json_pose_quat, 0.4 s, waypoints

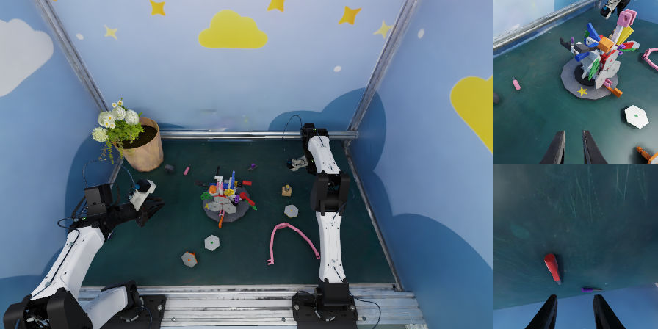R 516 -369 72, 8 -37 -92, 98 -12 13, 33. L 286 238 189, 59 -65 -47, -74 -67 0, 19. Camera -122 -54 889, 63 0 -77, 0 -100 0
{"right": {"position": [0.516, -0.369, 0.072], "rotation": [0.171, 0.743, 0.641, -0.094], "gripper": 0.033}, "left": {"position": [0.286, 0.238, 0.189], "rotation": [0.207, 0.784, -0.348, 0.470], "gripper": 0.019}}

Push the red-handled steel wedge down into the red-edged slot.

{"right": {"position": [0.490, -0.360, 0.053], "rotation": [0.127, 0.724, 0.664, -0.134]}, "left": {"rotation": [0.209, 0.786, -0.345, 0.468], "gripper": 0.018}}
